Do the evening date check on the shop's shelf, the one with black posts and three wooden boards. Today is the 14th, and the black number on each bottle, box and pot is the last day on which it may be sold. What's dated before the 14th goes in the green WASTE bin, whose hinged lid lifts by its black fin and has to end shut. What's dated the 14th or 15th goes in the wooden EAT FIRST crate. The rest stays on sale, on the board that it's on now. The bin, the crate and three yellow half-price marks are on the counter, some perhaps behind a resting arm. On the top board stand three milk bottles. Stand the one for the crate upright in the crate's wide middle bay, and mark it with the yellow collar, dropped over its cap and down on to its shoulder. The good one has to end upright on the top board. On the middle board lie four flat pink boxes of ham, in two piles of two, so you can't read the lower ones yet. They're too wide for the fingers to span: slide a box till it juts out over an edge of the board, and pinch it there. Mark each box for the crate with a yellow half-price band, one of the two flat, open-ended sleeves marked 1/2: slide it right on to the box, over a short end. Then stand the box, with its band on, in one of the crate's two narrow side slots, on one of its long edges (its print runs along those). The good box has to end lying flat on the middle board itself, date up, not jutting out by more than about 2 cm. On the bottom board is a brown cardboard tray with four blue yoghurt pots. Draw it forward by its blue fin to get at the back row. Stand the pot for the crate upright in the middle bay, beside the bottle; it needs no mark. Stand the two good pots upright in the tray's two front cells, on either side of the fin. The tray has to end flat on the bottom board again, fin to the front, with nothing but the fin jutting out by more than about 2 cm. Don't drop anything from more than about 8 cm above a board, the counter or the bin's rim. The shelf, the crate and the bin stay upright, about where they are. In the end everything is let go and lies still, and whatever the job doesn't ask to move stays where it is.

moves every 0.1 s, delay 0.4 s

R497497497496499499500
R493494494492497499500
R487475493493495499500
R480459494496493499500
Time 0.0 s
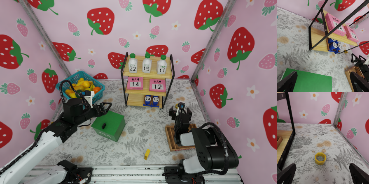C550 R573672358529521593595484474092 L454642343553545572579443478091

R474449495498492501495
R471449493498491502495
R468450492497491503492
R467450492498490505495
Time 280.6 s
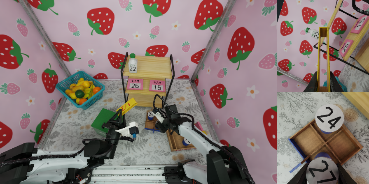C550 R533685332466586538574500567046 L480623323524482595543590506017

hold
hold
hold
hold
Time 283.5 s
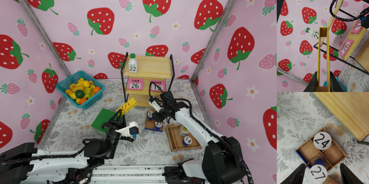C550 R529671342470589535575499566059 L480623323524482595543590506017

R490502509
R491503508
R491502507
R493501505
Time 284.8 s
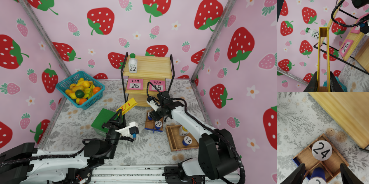C550 R525675346469588536575499566059 L480623323524482595543590506017

R499497502
R500497502
R500497502
R500498501
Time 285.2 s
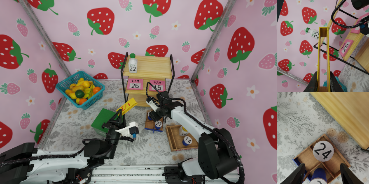C550 R525675346469588535575500567059 L480623323524482595543590506017

hold
hold
hold
R498506505
R495512510501500501500
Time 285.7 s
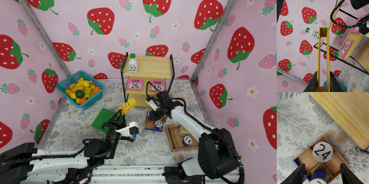C550 R525674346469588536575499567059 L480623323524482595543590506017

R494518511
R494519508501500500500
R495515504
R497516500
R499518498498501500500
R499519496497501499500
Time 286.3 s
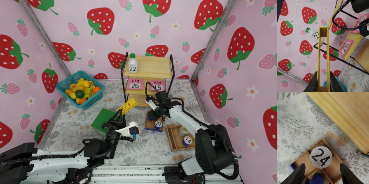C550 R523678350468588537575499567059 L480623323524482595543590506017

R500517495497500499500
R500516495
R500516495
R500518495497500499500
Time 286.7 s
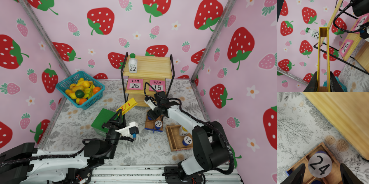C550 R522680351468587538575499567059 L480623323524482595543590506017

R500517494497500499500
R501514494
R501511493
R501510493
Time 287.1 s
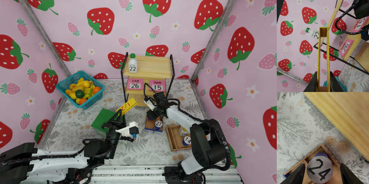C550 R521682352468587537575499567060 L480623323524482595543590506017

R502510493
R502510492497500499500
R502509493
R501505496
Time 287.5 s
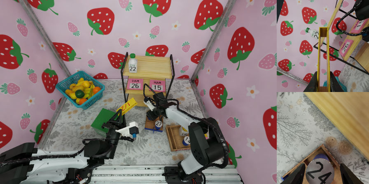C550 R521684352468587537575499567060 L480623323524482595543590506017

R500503498
hold
R500500500500500500460
R500500500500500500460
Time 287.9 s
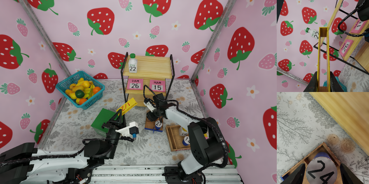C550 R522686350469588535575500567060 L480623323524482595543590506017

R500500500500500500460
R500500500500500500460
R501500500500500500460
hold
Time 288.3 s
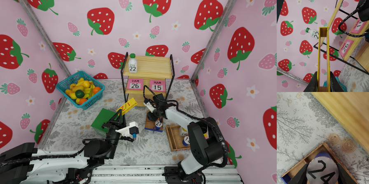C550 R521686350469588535575500567046 L480623323524482595543590506017

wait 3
R502493496498500499490
R503486492496500499490
R504474491495500498490
R504462491495500498490
R500447496499500501490
R496439498503500503490
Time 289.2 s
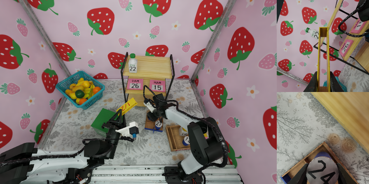C550 R522686350469589534575500567046 L480623323524482595543590506017

R489453490504498506490
R482469482503496508490
R485489470501495505490
R492501466500496502490
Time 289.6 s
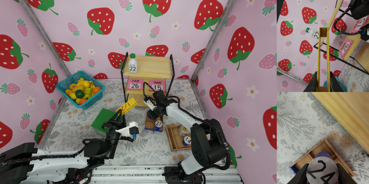C550 R522678349470590531575502567046 L480623323524482595543590506017

R498503470501497500490
R499498481503498500490
R500497492504499500490
R500499497504500501490
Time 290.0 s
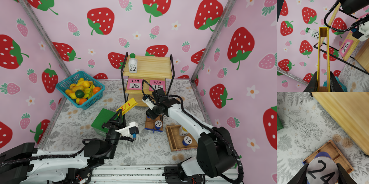C550 R518673342466589531572503570046 L480623323524482595543590506017

R500501499504501501490
R500500499504501501490
R499497500504500501490
R499496501505500502490
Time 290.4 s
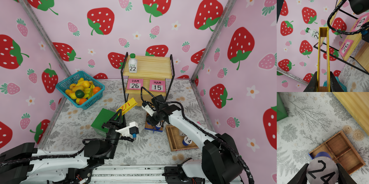C550 R519676336467590530570502571046 L480623323524482595543590506017

R499496501504500502490
R499497501504500501490
R498494502504500501490
R497492503504500502490
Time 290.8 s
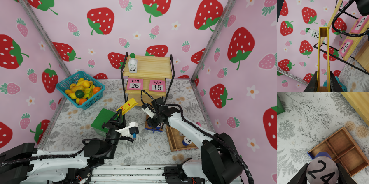C550 R519679335468590529571502571046 L480623323524482595543590506017

R498491503504500502490
R498491503503500502490
R498491502503500502490
R498491502503500502490
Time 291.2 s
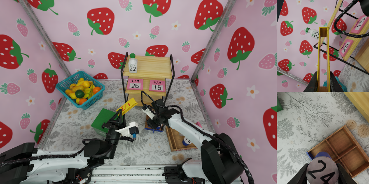C550 R520681334468590530570501571046 L480623323524482595543590506017

R498491502503500501490
R499494501
R499497501
hold
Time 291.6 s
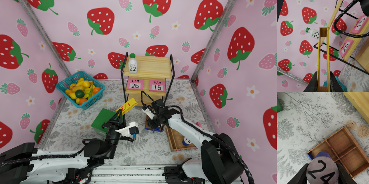C550 R519680334468589531570501571046 L480623323524482595543590506017

hold
hold
R499504503501500501490
R498508504502500502490
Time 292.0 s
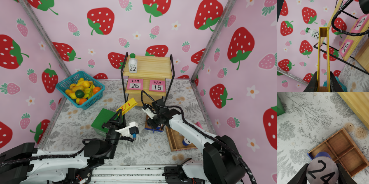C550 R519679334467589532570500571046 L480623323524482595543590506017

R498509504
R500513501
R500513500
R501515499498500500490
R501514498
R501515498497500499490
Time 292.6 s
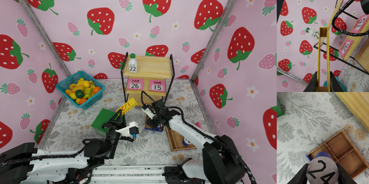C550 R519679336466587535570499571046 L480623323524482595543590506017

R502517497496500499490
R502517497496500499490
R501514497497500499490
R501511498
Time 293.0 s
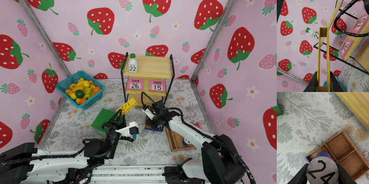C550 R519681336466587535570499571046 L480623323524482595543590506017

R501509498
R501509498
R502510497497500500490
R502509497497500500490
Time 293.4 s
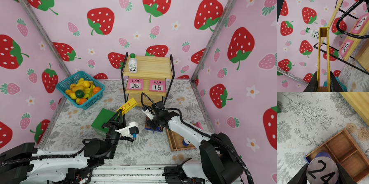C550 R519683335466587535570499571046 L480623323524482595543590506017

R501505498
hold
hold
hold
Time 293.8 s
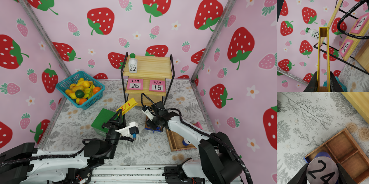C550 R519685335467588533570500571046 L480623323524482595543590506017

hold
hold
hold
hold
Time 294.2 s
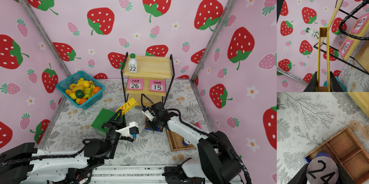C550 R519685335466588533570500571046 L480623323524482595543590506017

R500500501500500500515
R500500501500500500515
R500499501500500500514
hold
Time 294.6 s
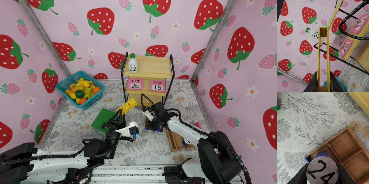C550 R518685334466588532570501571046 L480623323524482595543590506017

hold
hold
hold
hold
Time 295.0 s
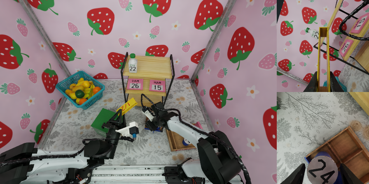C550 R518686334466588532570501571059 L480623323524482595543590506017

R505490493498500498500
R510481485495500497500
R513466482497501497500
R515454482500503497500
R515455478506508496493
R517464473510514494493
R515483469513519495488
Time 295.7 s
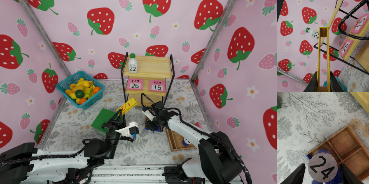C550 R520681333467589530570502571059 L480623323524482595543590506017

R514500468514522497492
R514515473515525499490
R512517482518527502493
R509512492521529506490
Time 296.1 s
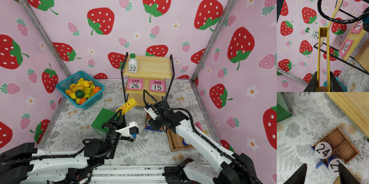C550 R521666327469584544575494566050 L480623323524482595543590506017

R508508498523531509494
R507503503524532512492
R507501505524532513494
R507500506524532514494
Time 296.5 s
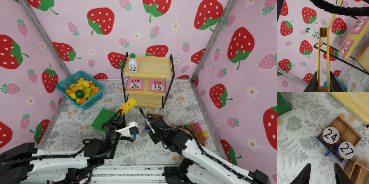C550 R522672316477580555583487555038 L480623323524482595543590506017

R506500506524532514500
R508501505524530514500
R509500505525529514500
R510502504525525512500
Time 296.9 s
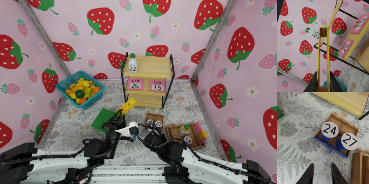C550 R521677312485569571593485534028 L480623323524482595543590506017

R510504503525522510500
R509496504521516509500
R508493504520512509500
R506491505519509508500
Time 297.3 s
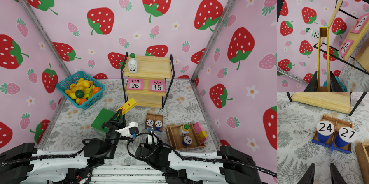C550 R520683311501555584599489506026 L480623323524482595543590506017

R506495503518507503500
R506495503516506501500
R506493503515504501500
R507492503515503500500
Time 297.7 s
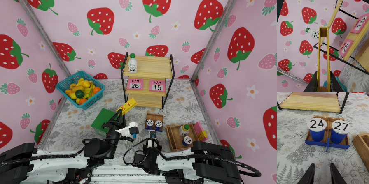C550 R521686311509545589600496492026 L480623323524482595543590506017

R509493502514502498500
R508494501514502497500
R506491502512501497500
R506489502511500497500
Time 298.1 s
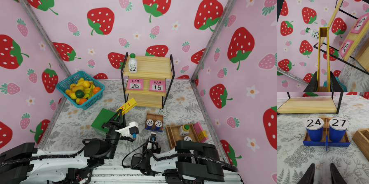C550 R522689311513539591599500485026 L480623323524482595543590506017

R507486502510499496500
R507486502509498495500
R507487501508498493500
R507487501508498493500
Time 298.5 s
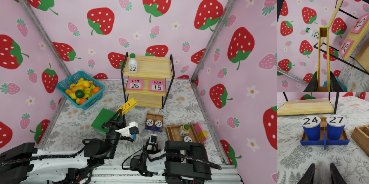C550 R522691311516535592598503482026 L480623323524482595543590506017

R507489501507498494500
R505491502506498495500
R504494501504499496500
R503497501502499498500
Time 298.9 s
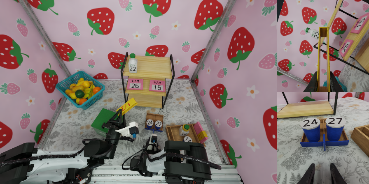C550 R523690311516533593598503482026 L480623323524482595543590506017

R501499500
hold
hold
R498500500
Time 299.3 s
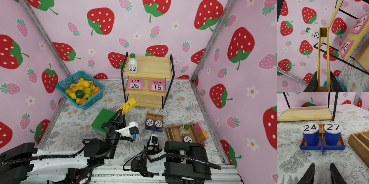C550 R524688312516527595599500484026 L480623323524482595543590506017

R498500500
hold
hold
hold
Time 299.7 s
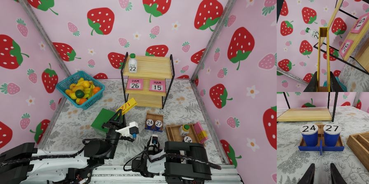C550 R524688312516527595599499484026 L480623323524482595543590506017

hold
hold
R492501510500499501500
R485501519501497503500
